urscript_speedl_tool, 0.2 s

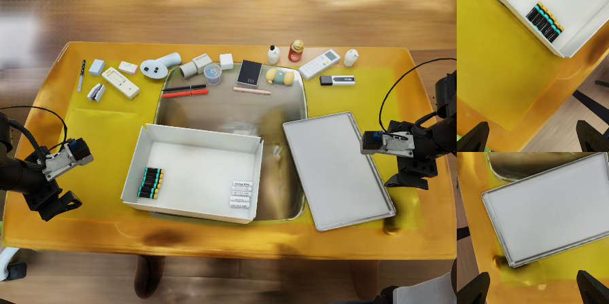R 344 643 285, -27 96 6, 10 -4 99, 91. L -341 652 235, 23 96 17, 59 0 -81, 92. Camera 818, 0 90 44, 100 0 0

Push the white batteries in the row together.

speedl(in_tool([-0.026, -0.002, -0.001, 0.05, 0.00, -0.02]), a=5) # right
rq_move(0) # right
speedl(in_tool([0.000, 0.000, 0.000, 0.00, 0.00, 0.00]), a=5) # left
rq_move(1) # left
